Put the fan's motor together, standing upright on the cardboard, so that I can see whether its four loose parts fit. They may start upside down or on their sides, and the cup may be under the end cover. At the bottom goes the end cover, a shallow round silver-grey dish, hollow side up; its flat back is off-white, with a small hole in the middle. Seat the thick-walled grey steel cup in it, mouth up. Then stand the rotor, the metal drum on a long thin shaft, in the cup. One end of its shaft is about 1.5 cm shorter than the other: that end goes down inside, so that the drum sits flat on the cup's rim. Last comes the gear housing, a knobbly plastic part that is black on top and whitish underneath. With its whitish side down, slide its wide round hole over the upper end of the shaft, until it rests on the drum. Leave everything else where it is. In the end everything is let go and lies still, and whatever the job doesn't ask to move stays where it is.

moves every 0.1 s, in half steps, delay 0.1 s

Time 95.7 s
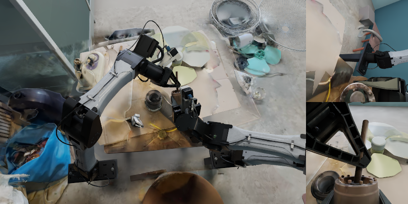C571 R522681318471536589596506529049 L523675326583551477536419454008

R494490500
R494490500501500504525
R493490502501500504525
R494492500501498504520
R510536494495498488500 L501498494
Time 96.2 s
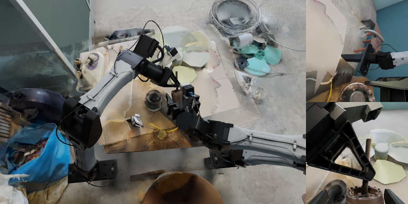C571 R519674319469531590595513528072 L523676326582552478539420454008

R512556493492496482500 L502496492497502495492
R512556493492496482500 L502496492497502495492
R516550477492496482500 L502494492495502497492
R520546462492496482500 L502492492497502495492
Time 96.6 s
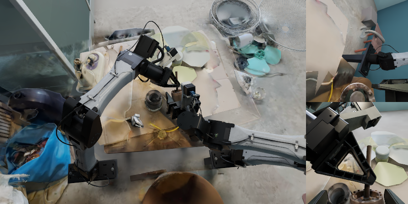C571 R519673319469530590595515528072 L523676327582553479539420454008

R527534443494496484500 L502490492497504495492
R533524434495498486500 L502490492497504495492
R541524434495498488519 L493484494507504496492
R546528439495498488519 L484478498517506496492
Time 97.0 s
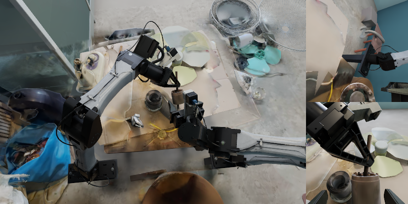C571 R522672309467533588595511531077 L523676327582553479539420454008

R557546453490492483509 L471468501533508498492
R566560459487486478500 L460458502546510497492
R570580466484478473500 L452444500554510497492
R571606464480472466500 L447432505559510494492
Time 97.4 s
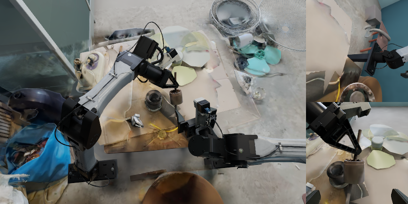C571 R530669302464536586593511534091 L521677327580557482539427444008

R550614471483474461500 L458438504549508496492
R536612472485474461500 L457444506549510496492
R533610475485476459500 L455450505552510499492
R528604478489480460500 L449448508558510498492
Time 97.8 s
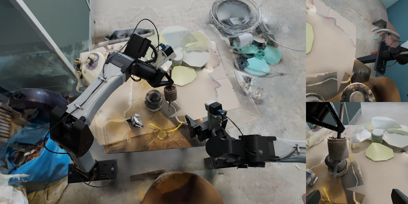C571 R538673299457541580590512542091 L515671328580559492536441428008

R517590484492484465500 L446440509562510499492
R513586489494488466500 L461446509550508498492
R515582491494490466500 L463450507548508498492
R515582491494492467500 L465456508544508499492
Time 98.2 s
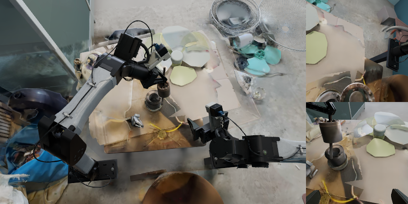C571 R539675297455543578588511546091 L510667329580560502534459415008

R515580491496492468500 L461460507541506500492
R515580491496492468500 L470460505535504499492
R516580494496494468500 L472464503535504499492
R516580494496494468500 L473468501533504498492
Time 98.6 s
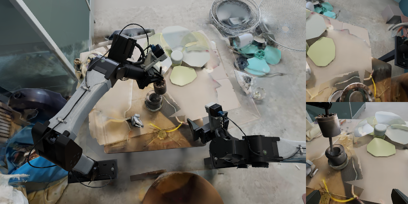C571 R539675297454544577588511546091 L506665330579560508532471410008

R516580494496494468500 L468470504535504499492
R516580494496494468500 L470470505531504500492
R516580494496494468500 L474474504529502499492
R512566493497494472500 L477478502529502499492
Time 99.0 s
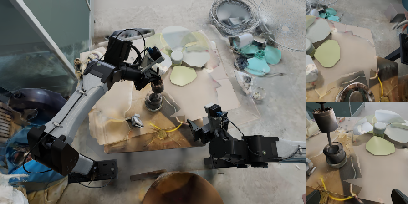C571 R540678297455546577588508546091 L504665330580559512530479407008

R507546496497494481500 L480478499523502500492
R505526497499496489500 L481474501518502500492
R505520497500498494500 L485470502517500498492
R504518499 L487470503517500498492
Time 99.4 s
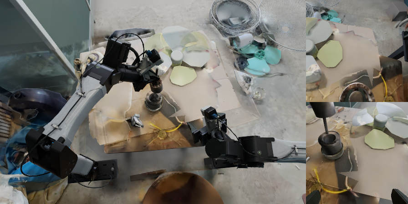C571 R541683296457550575587501549091 L503666330580559514529484406008

R504516499 L487470503515500498492
R506516501 L487470503515500498492
R506516501 L487470503515500498492
R506516501 L487470503515500498492
R504514499 L487470503515500498492
R504514499 L487470503515500498492
R504514499 L489472501513500499492
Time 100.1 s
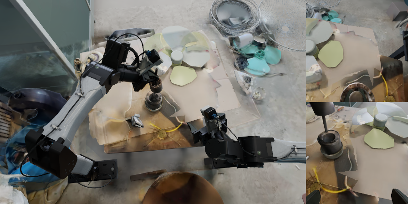C571 R541684296457550575587501549091 L502665330580558515529485405008

R504514501 L494482500508500500492
R504514501 L498494501
R504514501 L499498504
R504514501
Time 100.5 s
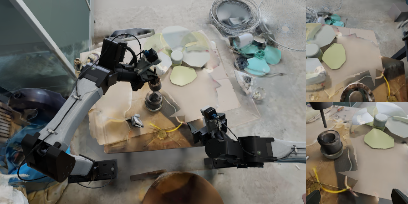C571 R541684296457550575587501549091 L501663330580557518529489405008

R504514501
R504514499
R504514499
R504514499
R504514501
R504514501
R504514501
R504514501
R504514501
R504514499
R504514499 L495518497500492498492
R504514501 L488540491503484497492
R504514501 L486562482500484498492
R504514501 L486576474494488500492
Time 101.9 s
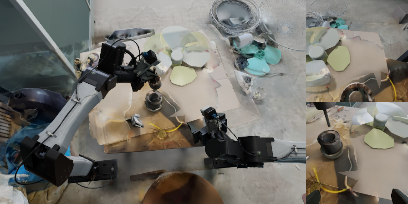C571 R541684296457550575587501549091 L500664330581554524532494405008

R504514499 L494558482494494500492
R504514499 L496552483496496501492
R504514501 L498544483
R506514501 L497542481498498500492
